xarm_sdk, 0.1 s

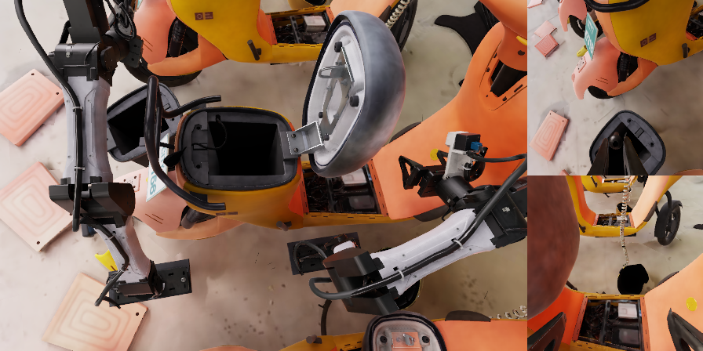R 191 -432 737, 84 0 -55, -2 -100 -3, 92. L 591 203 712, 75 -12 -65, -37 -89 -27, 12. Camera 51 2 1321, 24 -11 -96, -15 -98 8
right.set_servo_cartesian([190.7, -432.0, 737.0, -176.9, -56.9, -3.5])
right.set_gripper_position(850)
left.set_servo_cartesian([591.4, 202.7, 711.6, -157.8, -45.1, -39.0])
left.set_gripper_position(108)

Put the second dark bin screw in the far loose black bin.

right.set_servo_cartesian([190.7, -431.9, 737.1, -176.9, -56.9, -3.4])
left.set_servo_cartesian([597.0, 233.5, 638.3, -156.6, -34.0, -48.8])
left.set_gripper_position(48)
